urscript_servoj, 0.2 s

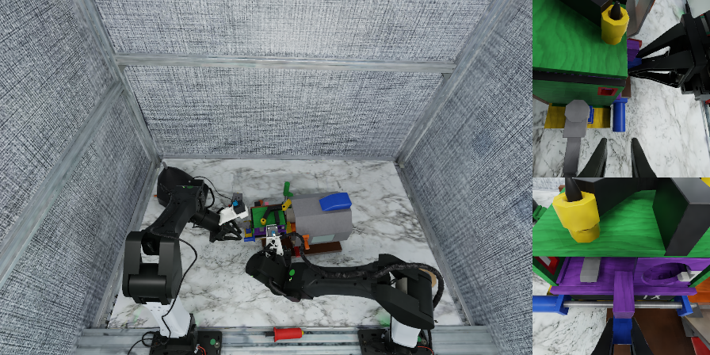R joints 70 108 64 -8 51 44, 272 57 101, 86 9 -50, 12 -99 2, 14. L joints -2 101 72 -66 48 77, 291 164 130, -9 -75 -66, -96 -10 24, 22. Camera -92 98 900, 63 -3 -78, -1 -100 3
servoj([1.2187, 1.8901, 1.1224, -0.1347, 0.8845, 0.7677]) # right
rq_move(216) # right
servoj([-0.0343, 1.7607, 1.2570, -1.1485, 0.8444, 1.3477]) # left
rq_move(194) # left

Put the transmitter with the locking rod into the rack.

servoj([1.1722, 1.8914, 1.1358, -0.0820, 0.8994, 0.7610]) # right
rq_move(227) # right
servoj([-0.0303, 1.7583, 1.2684, -1.1724, 0.8381, 1.3598]) # left
rq_move(197) # left
